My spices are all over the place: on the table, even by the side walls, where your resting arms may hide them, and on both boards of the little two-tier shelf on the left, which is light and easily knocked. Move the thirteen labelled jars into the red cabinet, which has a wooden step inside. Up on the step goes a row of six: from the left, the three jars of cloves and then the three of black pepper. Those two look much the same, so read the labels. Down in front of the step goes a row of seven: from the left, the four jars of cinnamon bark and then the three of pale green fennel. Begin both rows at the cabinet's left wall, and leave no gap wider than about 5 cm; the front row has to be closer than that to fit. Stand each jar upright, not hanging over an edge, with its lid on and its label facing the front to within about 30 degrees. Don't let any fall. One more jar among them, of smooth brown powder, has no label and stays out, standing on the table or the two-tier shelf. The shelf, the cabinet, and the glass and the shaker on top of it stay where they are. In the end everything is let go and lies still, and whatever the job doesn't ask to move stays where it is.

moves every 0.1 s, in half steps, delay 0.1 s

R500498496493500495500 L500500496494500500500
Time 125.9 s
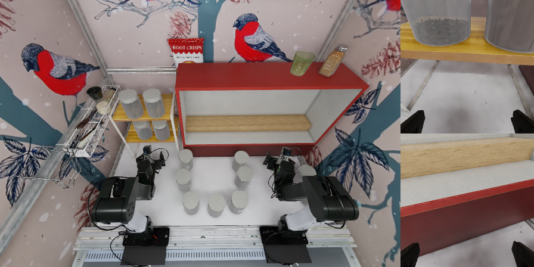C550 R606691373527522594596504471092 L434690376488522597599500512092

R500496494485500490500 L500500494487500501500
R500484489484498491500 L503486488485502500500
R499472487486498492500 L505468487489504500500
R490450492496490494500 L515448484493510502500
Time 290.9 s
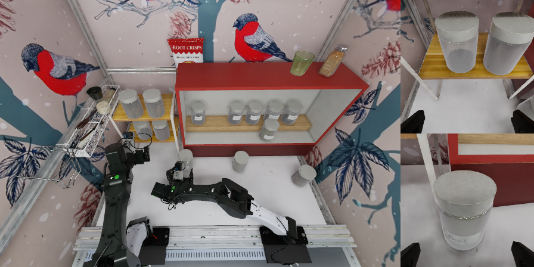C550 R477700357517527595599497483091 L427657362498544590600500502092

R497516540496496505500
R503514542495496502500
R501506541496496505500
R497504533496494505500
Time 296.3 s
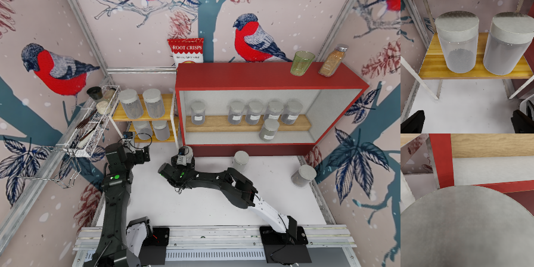C550 R480697376517527595599498483080 L427657362498544590600500502092

R500508500
R500508500
R500508500
R515482495500498500500
R530456490502496501500
R552438484
R559416481501494503500
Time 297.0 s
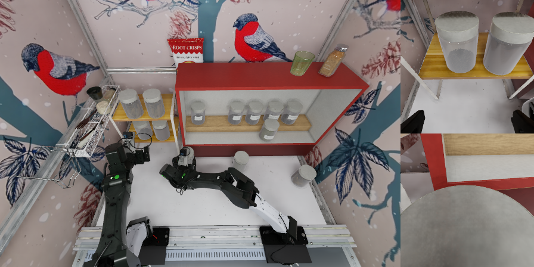C550 R483697374517527595599497484080 L427657362498544590600500502092

R563410486502494507500
R570422491500494504500
R574446497499494502500
R575464500496494499500
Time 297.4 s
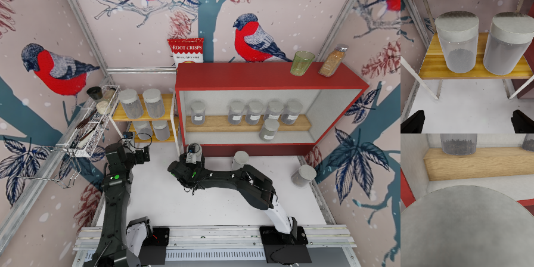C550 R494684372516525596599499484080 L427657362498544590600500502092

R571472500494492498500
R565470500496490500500
R565468500496490500500
R562466501495488502500
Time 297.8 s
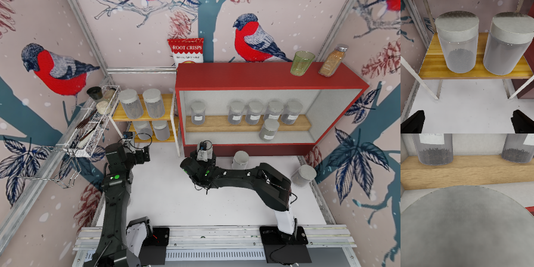C550 R508679372517525595599497483080 L427657362498544590600500502092

R564470502496488500500
R564472502496488500500
R562476501496488500500
R559478502496486500500
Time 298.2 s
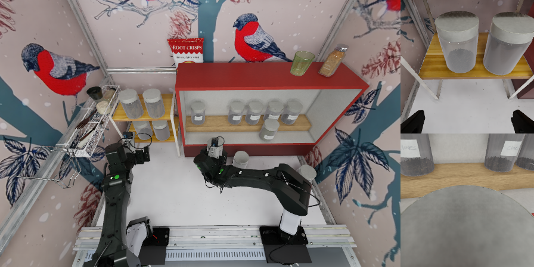C550 R522673372517526595599497483080 L427657362498544590600500502092

R559480502497486501500
R561480503497484501500
R561482505497484501500
R558482506497484501500
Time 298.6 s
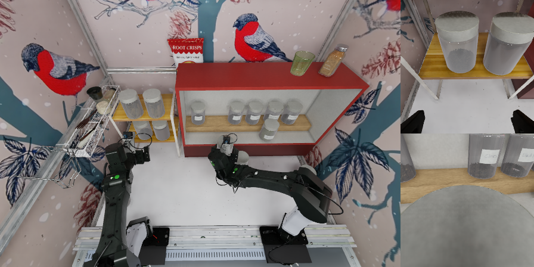C550 R535669373516527595599497484080 L427657362498544590600500502092

R556486505497482501500
R554490504497482501500
R554494504497482501500
R553496506497480501500
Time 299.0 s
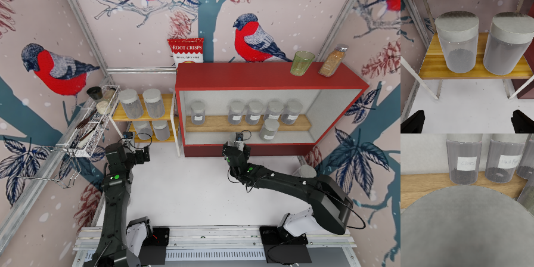C550 R548666374515527595599498485080 L427657362498544590600500502092

R553496506499480502500
R552498505500480500500
R550496505502478501500
R547496506502478501500
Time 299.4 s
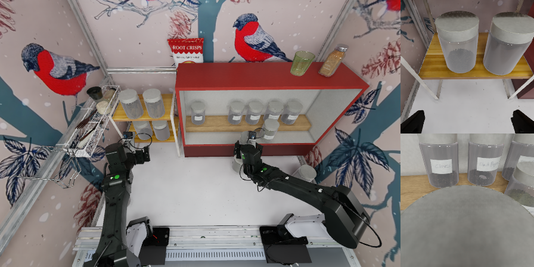C550 R562665375515528595599497485080 L427657362498544590600500502092

R548494504501478503500
R545494505503478503500
R544496502503476503500
R544500502502476501500
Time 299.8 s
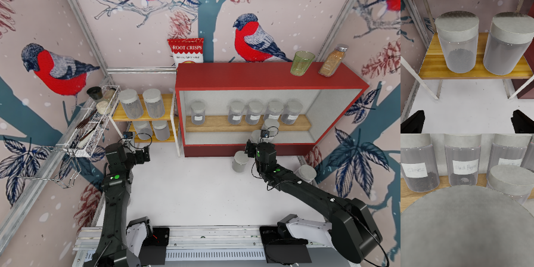C550 R575664376515529595599499485080 L427657362498544590600500502092

R543498504502476501500
R542496504502474501500
R542498502504474500500
R540500501503474499500
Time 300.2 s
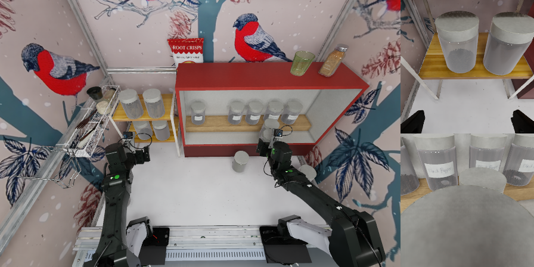C550 R587663377514529595599499485080 L427657362498544590600500502092

R539492505505474498500
R539478511509474499500
R542470513512474498500
R543462517514474497500
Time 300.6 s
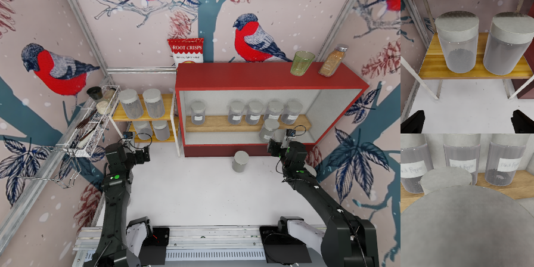C550 R603664377515530594599500484080 L427657362498544590600500502092

R542462519514474497500
R541462523515474495500
R543464521515474495500
R546466520513474494500
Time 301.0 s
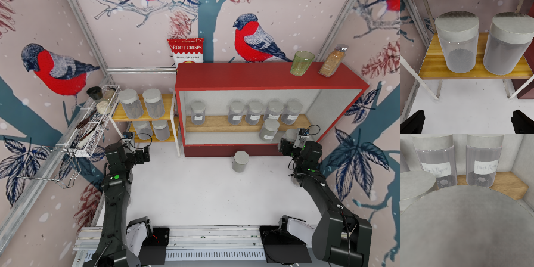C550 R615663377515530594599500484080 L427657362498544590600500502092

R548466521513474494500
R548466521514474493500
R548470521514476493500
R549472522511476494500
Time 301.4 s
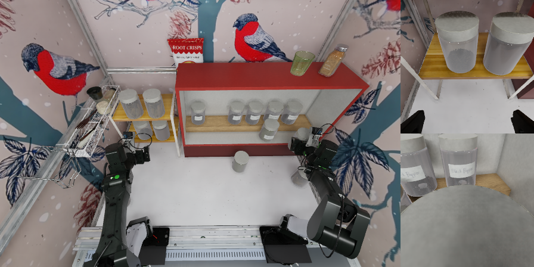C550 R629663378515530594599501484080 L427657362498544590600500502092

R551472524511480494500
R554470528511482494500
R540476546511484494500
R527480562511484494500
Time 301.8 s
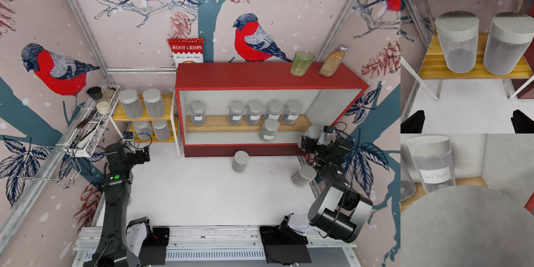C550 R644662381516530594598501482080 L427657362498544590600500502092

R507482580511482494500
R492482590510482496500
R482486594512482496500
R481490591513484494500
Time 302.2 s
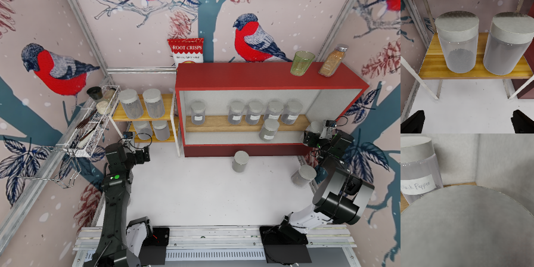C550 R648663393514529594599501485080 L427657362498544590600500502092

R485492565512486496500
R488498553510488497500
R486498546510488497500
R484496545512488496500
